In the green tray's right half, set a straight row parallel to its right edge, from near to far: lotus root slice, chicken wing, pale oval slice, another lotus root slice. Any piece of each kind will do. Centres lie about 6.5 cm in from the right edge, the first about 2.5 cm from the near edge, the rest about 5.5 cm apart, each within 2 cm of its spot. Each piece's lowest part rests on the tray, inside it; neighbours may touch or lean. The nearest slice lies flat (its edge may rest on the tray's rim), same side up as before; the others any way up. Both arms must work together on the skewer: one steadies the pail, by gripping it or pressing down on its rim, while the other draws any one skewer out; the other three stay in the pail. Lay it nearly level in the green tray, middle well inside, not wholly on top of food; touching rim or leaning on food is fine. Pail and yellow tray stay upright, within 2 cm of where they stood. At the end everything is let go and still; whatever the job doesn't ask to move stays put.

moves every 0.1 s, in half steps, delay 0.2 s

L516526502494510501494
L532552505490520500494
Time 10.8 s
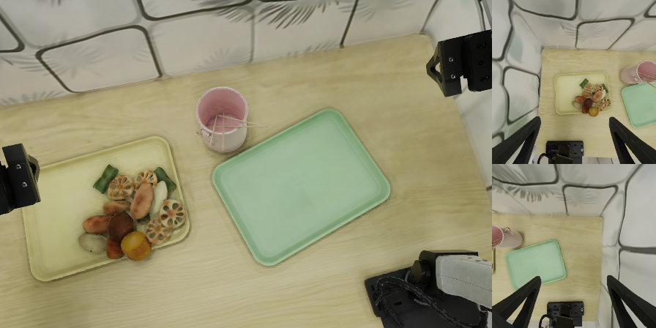C572 R576625330490588546597499523094 L423624289489587548597500523094

L532550505490520500500
L539548508494524501490
L545548513496528499490
L553564512492534499495
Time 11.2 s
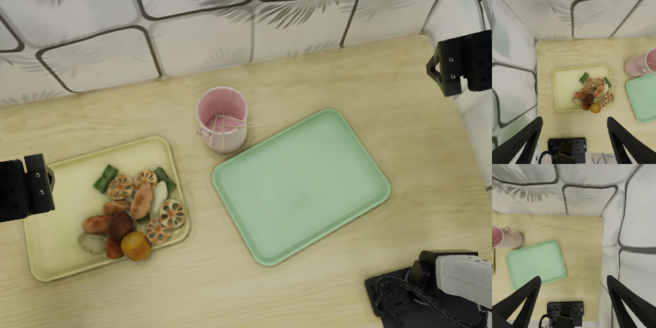C572 R576625330490588546597499523094 L426632289491590542598502517086

L555566512490536499490
L556564515490536497490
L560568517490538497495
L560574515488538498491
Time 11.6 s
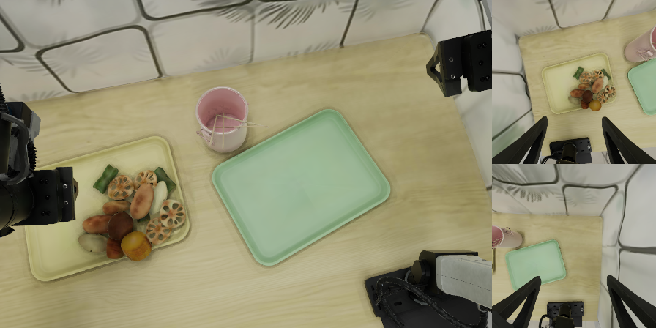C572 R576625330490588546597499523094 L432643289495593536600504502072

L560574515488538498491
L560574515488536496495
L557576513488534496493
L553572510488532496493
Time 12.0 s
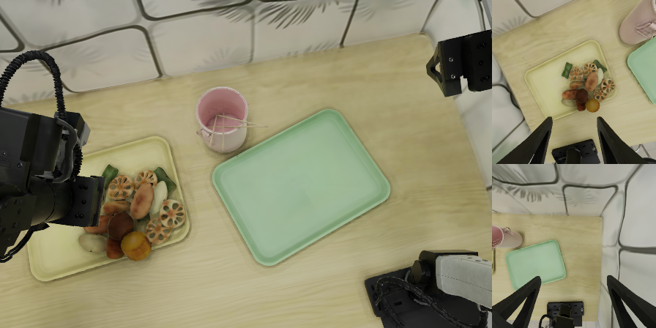C572 R576625330490588546597499523094 L440655290500596528599504485061

L547564509490530497500
L543552511493526495500
L531534507495520495500
L526530504497514495500
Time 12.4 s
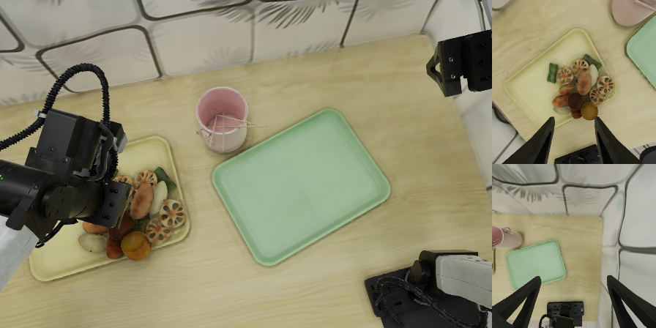C572 R576625330490588546597499523094 L446667291503598520596503471055

L520530499497510495500
L517534496496508497500
L517532496496508497500
L517526496497508495500
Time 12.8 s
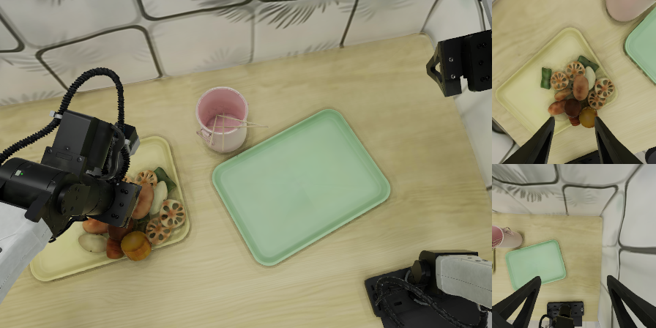C572 R576625330490588546597499523094 L448672292505598519594502466055

L514522498497508495500
L515524496497506495500
L515526496496506497500
L513520494494506497500
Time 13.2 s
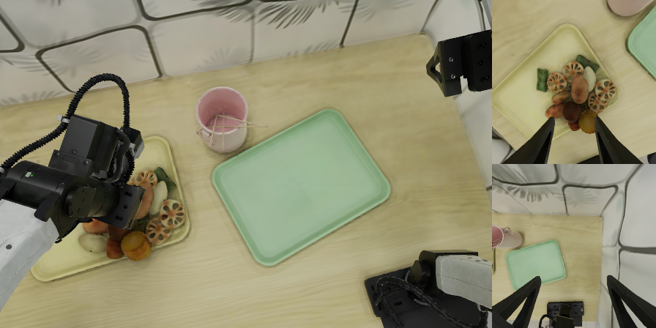C572 R576625330490588546597499523094 L449675292505598519594502465055

L513514496496506497500
L513508496496506497500
L511506494496504497500
L511508492494504497500
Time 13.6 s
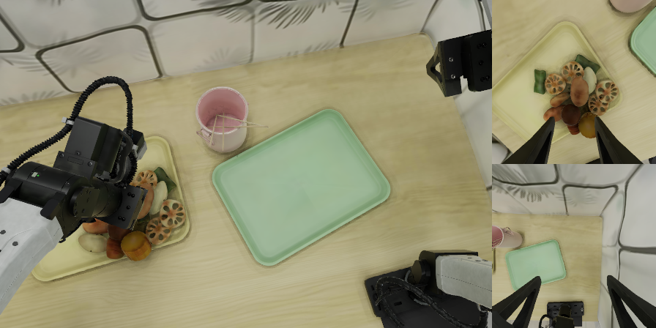C572 R576625330490588546597499523094 L449677292505598519593502464055

L511508492496504497500
L509506493496504497500
L507504495
L503502496
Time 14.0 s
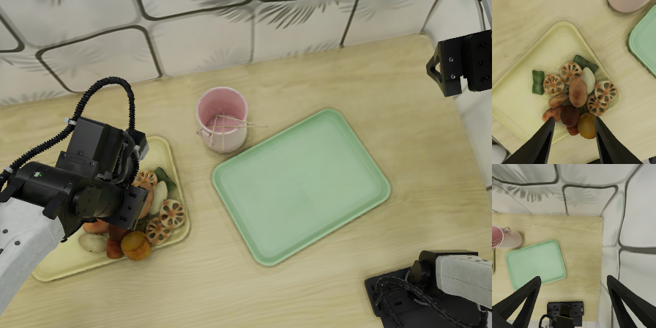C572 R576625330490588546597499523094 L450678292506598518593501463055

hold
hold
hold
L504520503
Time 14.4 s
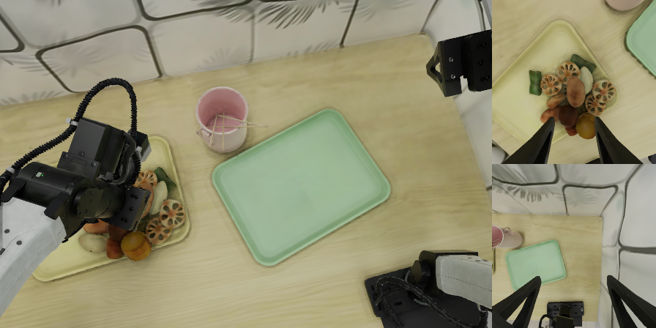C572 R576625330490588546597499523094 L450678292507598517593500463055

L509540507498496500500
L510550512
L509548518
L507536521506496499500
L507528521509494497500
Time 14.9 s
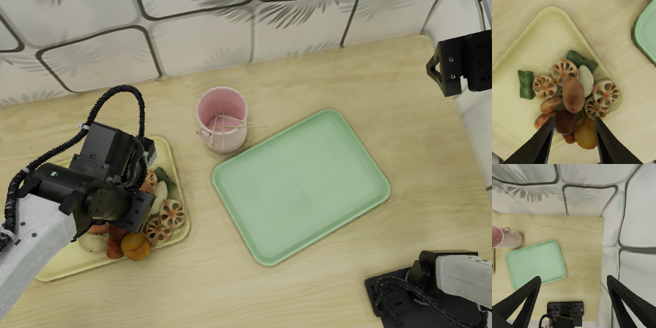C572 R576625330490588546597499523094 L451684291506599514592500462055

L505520519506494499500
L504518517506494499500
L502516516504494499500
L500516512504496499500
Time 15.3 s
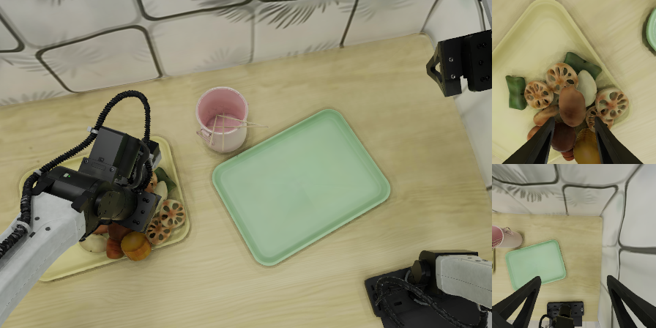C572 R576625330490588546597499523094 L452689292507599515592500462055

L500516512
L500512510
L500510510
L500510510
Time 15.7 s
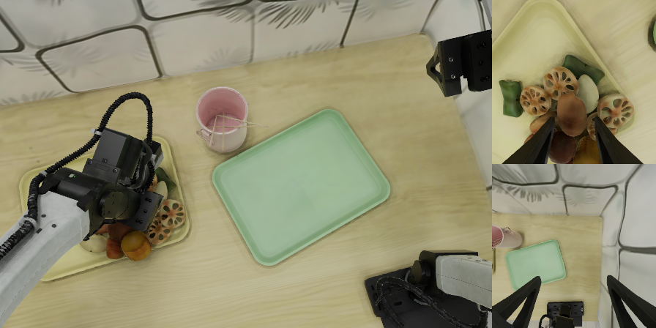C572 R576625330490588546597499523094 L452692293507598516592500462055

L499508508
L499506506
L499502506
L499500506
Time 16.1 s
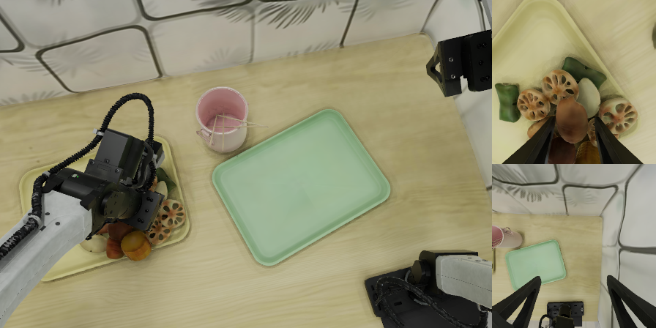C572 R576625330490588546597499523094 L453694294507598516592500462055

L497500504
L497500504
L497500504500496500495
L497500504500496500495
L498500502500496500492
L497498504500496500492
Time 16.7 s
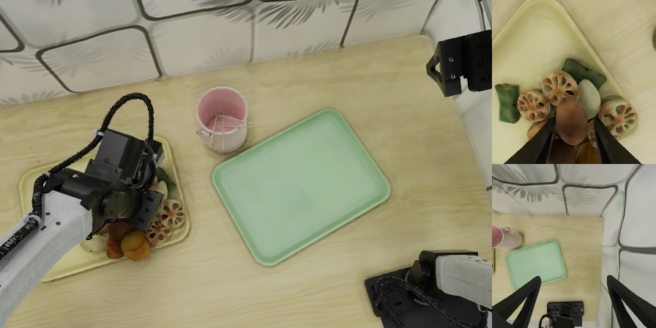C572 R576625330490588546597499523094 L453694294507598517593500462051

L497498504502498500492
L497498504502498500492
L500498502502500500492
L498498502500500500492
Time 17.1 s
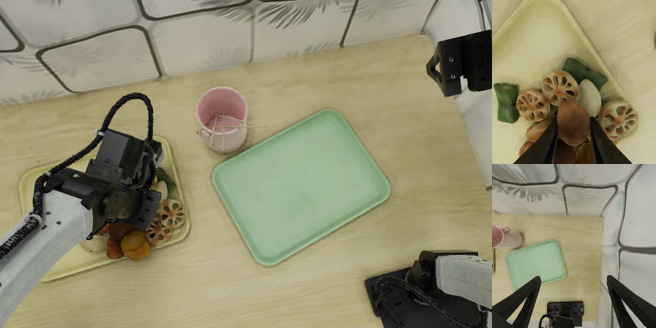C572 R576625330490588546597499523094 L453694294507598517593499463040

L498498502500500500495
L500498502500500502495
L502498500500502502506
hold
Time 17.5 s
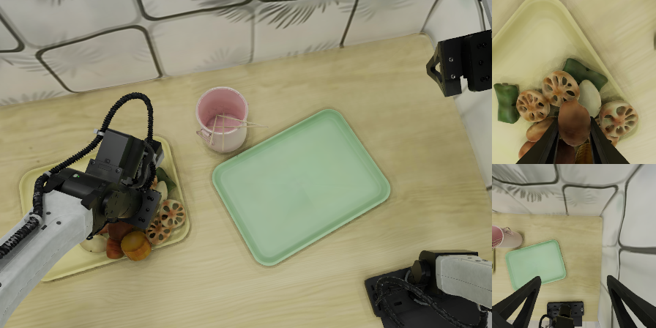C572 R576625330490588546597499523094 L453694294507598517593499463038

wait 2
L498474502
L498450502
L505422497502502500500
L508402487504502501500
L530420462508508499500
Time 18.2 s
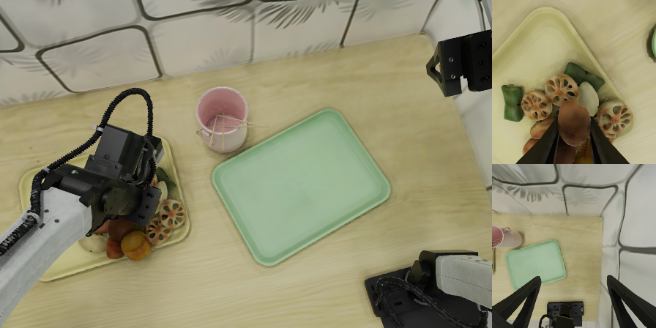C572 R576625330490588546597499523094 L453691296507598517593499463038

L553442445512514498500
L565468431515516496500
L565494433512514498500
L565506445515512496500
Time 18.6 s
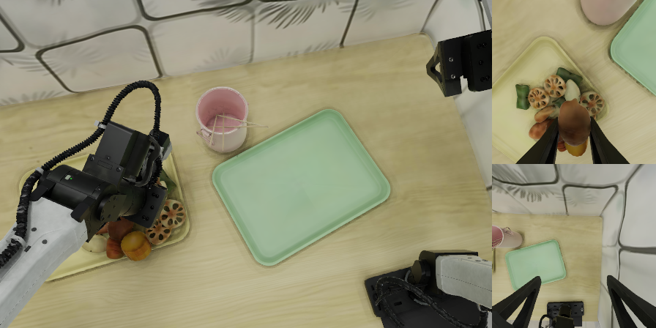C572 R576625330490588546597499523094 L460680292511597522591500457038

L572504464521510493500
L553498484522506491500
L559490499522504489500
L569488510522504489500
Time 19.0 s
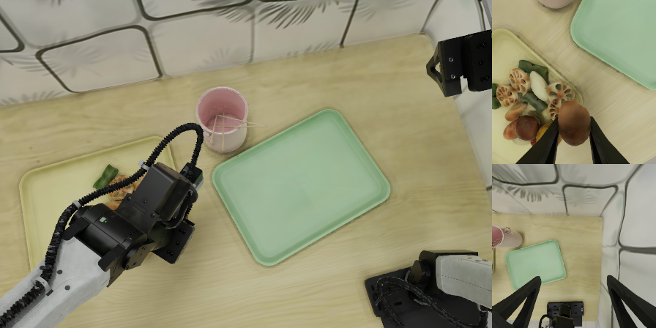C572 R576625330490588546597499523094 L471683281513597522585500448038

L586492507522510489500
L570496508518508491500
L569494527515504492500
L574488544514504490500
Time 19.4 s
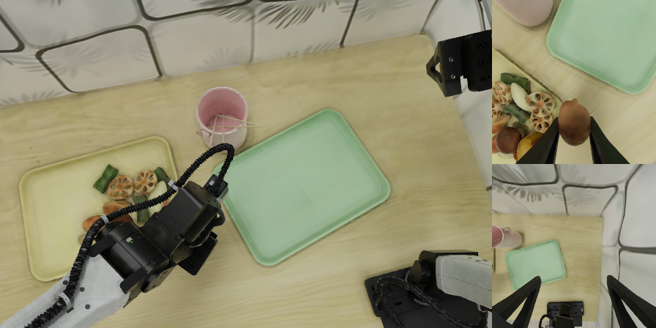C572 R576625330490588546597499523094 L481684279518594527582501442038

L591484552514506490500
L574482544514506490500
L575482542512506490500
L576484544511508492500
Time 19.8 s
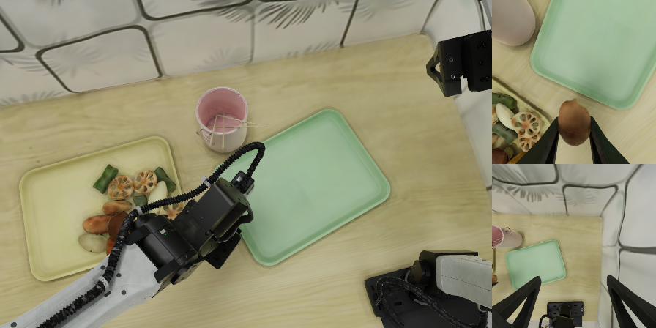C572 R576625330490588546597499523094 L492685283521594529580501439038

L590484550509510491500
L571486539509510493500
L572484535507510493500
L578486534507514493500
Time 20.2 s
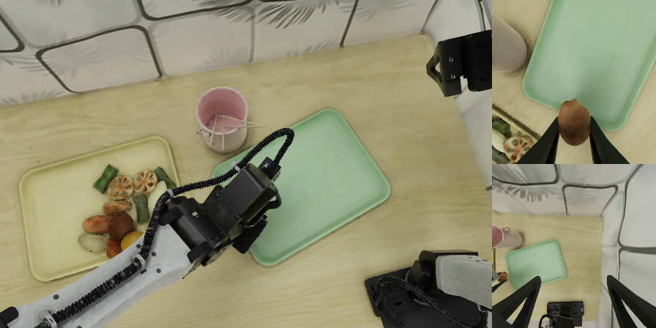C572 R576625330490588546597499523094 L502685289523593530578501437038

L591486538507516493500
L569492523505516497500
L566494516502516498500
L570494517502518498500
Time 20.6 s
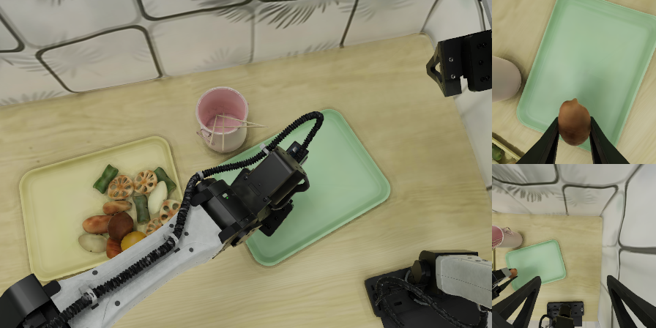C572 R576625330490588546597499523094 L514684296528590532576500435038

L586494521503520496500
L567498510500518498500
L568500508498520498500
L571500509498520498500
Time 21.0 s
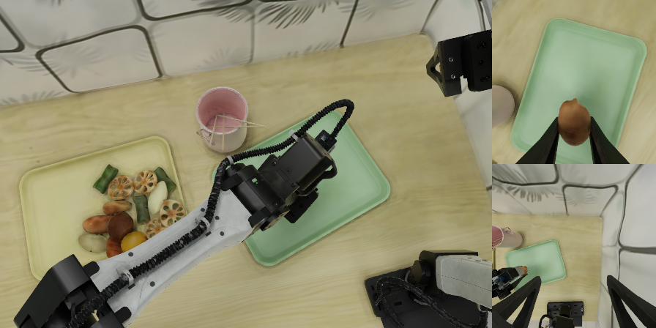C572 R576625330490588546597499523094 L525683302531589533572501431038

L586500517501522496500
L568502506500520498500
L563518501498518500500
L557528500498516502500
